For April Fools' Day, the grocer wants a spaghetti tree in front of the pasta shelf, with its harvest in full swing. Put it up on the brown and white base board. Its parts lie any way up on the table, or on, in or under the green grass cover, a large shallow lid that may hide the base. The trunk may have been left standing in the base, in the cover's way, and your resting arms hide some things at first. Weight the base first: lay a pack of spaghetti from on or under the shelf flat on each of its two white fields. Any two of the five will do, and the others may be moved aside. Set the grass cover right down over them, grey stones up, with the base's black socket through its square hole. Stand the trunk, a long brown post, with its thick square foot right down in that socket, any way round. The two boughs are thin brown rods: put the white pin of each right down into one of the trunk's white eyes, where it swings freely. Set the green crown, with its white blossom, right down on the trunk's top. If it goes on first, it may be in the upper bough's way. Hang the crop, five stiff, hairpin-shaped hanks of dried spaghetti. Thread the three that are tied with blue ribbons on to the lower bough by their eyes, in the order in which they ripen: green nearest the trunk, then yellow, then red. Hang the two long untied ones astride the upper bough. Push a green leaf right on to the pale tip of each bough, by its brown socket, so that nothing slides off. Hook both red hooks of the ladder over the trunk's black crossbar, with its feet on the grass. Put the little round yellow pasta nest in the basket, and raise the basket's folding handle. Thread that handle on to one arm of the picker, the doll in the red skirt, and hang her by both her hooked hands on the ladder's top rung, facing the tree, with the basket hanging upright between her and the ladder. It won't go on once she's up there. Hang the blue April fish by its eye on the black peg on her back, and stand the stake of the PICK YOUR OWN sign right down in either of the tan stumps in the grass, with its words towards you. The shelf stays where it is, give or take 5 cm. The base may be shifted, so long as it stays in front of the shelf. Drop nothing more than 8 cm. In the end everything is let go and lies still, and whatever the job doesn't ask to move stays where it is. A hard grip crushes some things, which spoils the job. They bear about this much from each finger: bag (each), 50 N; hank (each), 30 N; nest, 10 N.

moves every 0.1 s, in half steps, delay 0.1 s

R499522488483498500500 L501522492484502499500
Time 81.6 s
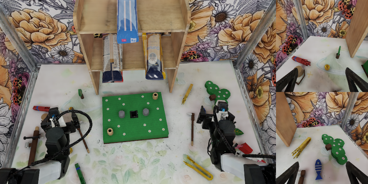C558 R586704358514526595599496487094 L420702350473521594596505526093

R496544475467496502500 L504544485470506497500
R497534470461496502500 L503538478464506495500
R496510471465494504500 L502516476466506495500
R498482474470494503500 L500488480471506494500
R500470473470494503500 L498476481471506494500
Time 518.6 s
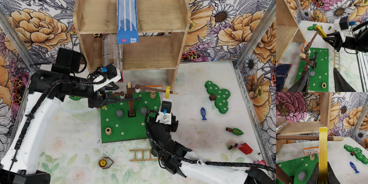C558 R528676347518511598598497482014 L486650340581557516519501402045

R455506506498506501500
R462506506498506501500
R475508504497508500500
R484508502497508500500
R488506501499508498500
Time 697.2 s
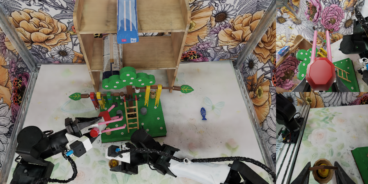C558 R476704296415552493496507600047 L475649313589501545531572437033

R518400494504506502500
R518380491505506504500
R522378489505506504500
R519402488503506500500
R525404486504504499500
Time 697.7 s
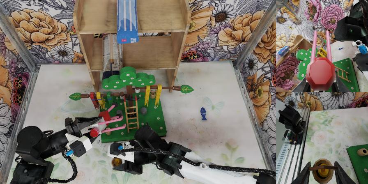C558 R480691295416554496499506600047 L475649313589501545531572437033

R531404484503504498500
R528412487
R532400493507504502500
R537398500507504502500
R535404504507504502500
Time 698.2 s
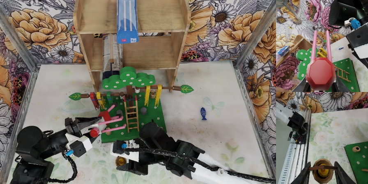C558 R485679293418557498502507600047 L475649313589501545531572437033

R542400513510504503500 L503500500512502506490
R551402522508504501500 L506498501524502509490
R543420518507504502500 L504498502523502510490
R543424520508504504500 L506498505528502511490
R542432519507504502500 L508500504530502513490
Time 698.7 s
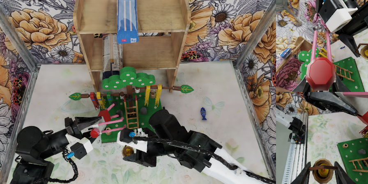C558 R491667298419559503507505600047 L475648313589500545529577443033

R538428521508504504500 L508500504528502511490
R533428520508502507500 L511502504531502514490
R528442514506500505500 L512504506531504514490
R523452510506500505500 L513508508529504516490
R514456509505498506500 L509506508527502512490
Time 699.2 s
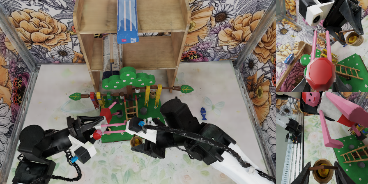C558 R498660304420560510514502599047 L477649314590500543522587455033

R510458507506498508500 L508502504523502510490
R506456508506498508500 L508500504519502508490
R505454506507498510500 L508502504515502506490
R505452506507498510500 L506502505515502506490
R505458504507498510500 L506504505512502506490
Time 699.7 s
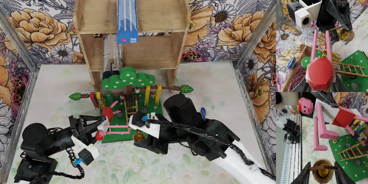C558 R500657307421560512516502599047 L478650314591500542516592464033

R502462499506498508500 L509506506509502506490
R499466496506496508500 L508504504505502504490
R499466496506496508500 L505502504
R499464496506496508500 L502500503
R499464496506496508500 L502500503
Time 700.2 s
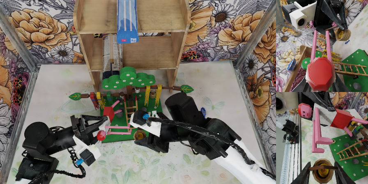C558 R500657308421560513517501599047 L479650315591501541514593467033

R499470496506496508500 L502500503
R499480496504496505500 L502500503
R502490496 L502500503
R502490496
R502494499
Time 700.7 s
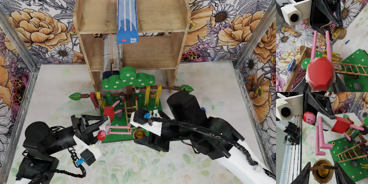C558 R500653307419557512515500599047 L479650315591501541514594467033

R502496499
R502496499
R502496499
R502496499
hold
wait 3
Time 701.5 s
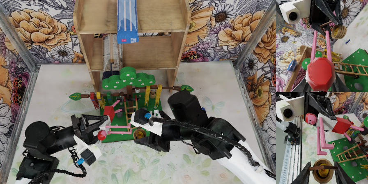C558 R500652307419557513515499599047 L479650315591501541514594468033

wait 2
L507500502500504500490
L515498504498506501490
L522498506498510501490
L525496504498510501490
L516498501498506501490
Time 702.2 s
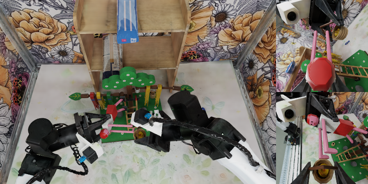C558 R500652307419557513515499599047 L481650316592501539512594467033

L508500497
L503500498
L506500498500504500490
L509500498
L510500500498504501490
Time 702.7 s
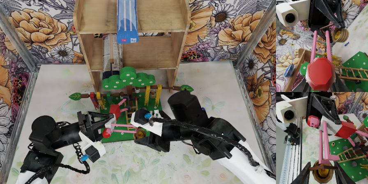C558 R500652307419557513515499599047 L483650316593502536511594466033

L512500499498504501490
L510498500498504501490
L510502500497504500490
L510504500
L510504500496504501490
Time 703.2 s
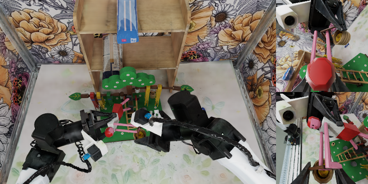C558 R500652307419557513515499599047 L486649317594502534510594466033

L510502500
L508500501497504500490
L510502500496506501490
L510502500497506500490
L512500499497506500490
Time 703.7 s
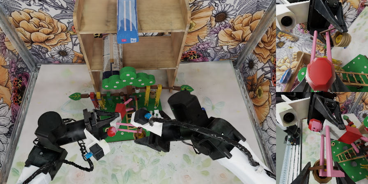C558 R500652307419557513515499599047 L488649317595502532509593465033

L508502497
L505500496
hold
hold
L505502504493492500490
L509506508490480503490
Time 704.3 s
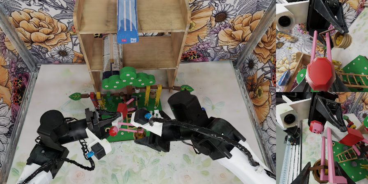C558 R500652307419557513515499599047 L489649317595503531509593465033

L514504502490482503490
L512502496491484502490
L508498494493488500490
L506496495493492500490
L506494495494494499490
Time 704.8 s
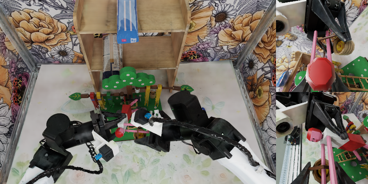C558 R500652307419557513515499599047 L493649316593504536510593464033

L505494496496496501490
L508490494497500500490
L510486490499502498490
L508492491
L504498495
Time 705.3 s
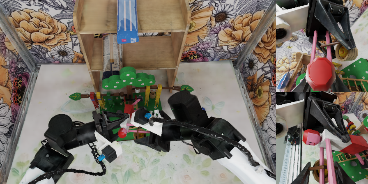C558 R500652307419557513515499599047 L495647315593504536510593464033

hold
hold
R500502500500500500520
R500500500500500500520
R500500500500500500514
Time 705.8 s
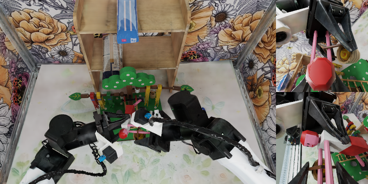C558 R500652307419557513515499599059 L496647315593504535510593464033

hold
hold
hold
R519498486496496498500
R539496468491490494500
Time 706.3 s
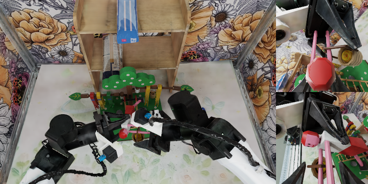C558 R500652307419557513515499599067 L496647315593505536510592462033

R555480466492490496500
R561466464494490499500
R557458470497492502500
R552462473497494502500
R544470479496494501500
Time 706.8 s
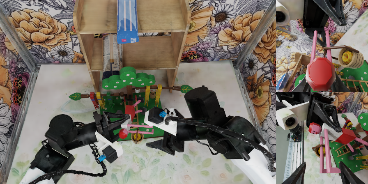C558 R510646305419558512515499599067 L496647315593504536510592462033

R538478481496494501500
R528482487496496501500
R522486493497498500500
R512492493
R505500494
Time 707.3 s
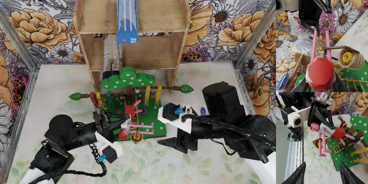C558 R517640305419556515516497599067 L495647314593504536510592462033

R500510493493496500500
R498512494493496500500
R498510494493496500500
R498510494493496500500
R498512494493498500500
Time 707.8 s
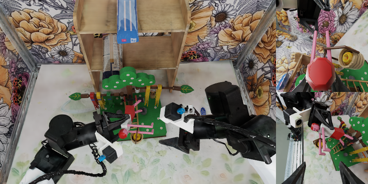C558 R517639305419556515516497599067 L495647314593504536510592462033

R498510497494498499500
R499510498
R500504500
R498504501
R498504501
